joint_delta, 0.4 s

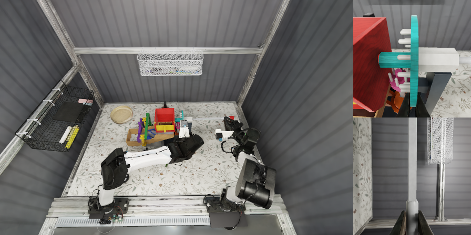R joints -25 81 31 54 -48 -89, 389 -338 239, 91 41 3, -4 1 100, 16. L joints -65 117 90 -14 -62 -36, 341 -91 210, 96 3 -29, 3 -100 -1, 5. Camera -119 -55 894, 63 0 -78, -1 -100 -1

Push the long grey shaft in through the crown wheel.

R527491487505528505484 L500500500500500500495
